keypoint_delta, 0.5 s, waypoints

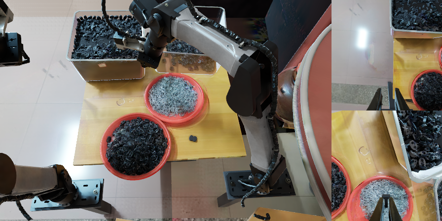R -69 533 487, -35 92 20, 25 -11 96, 9. L -363 400 379, -2 88 48, 100 -2 8, 20. Camera 714, 0 87 50, 100 0 0

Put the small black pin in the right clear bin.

R601486586495458605519460578 L500500500505500500496500500
